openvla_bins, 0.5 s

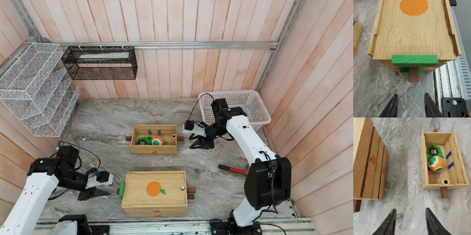R 65 107 798, -70 45 55, 0 -77 63, 41. L -257 269 707, 70 44 56, 2 77 -63, 33. Camera 882, 0 -63 -77

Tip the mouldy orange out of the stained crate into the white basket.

112 115 219 127 128 129 114 128 129 127 128 128 128 93
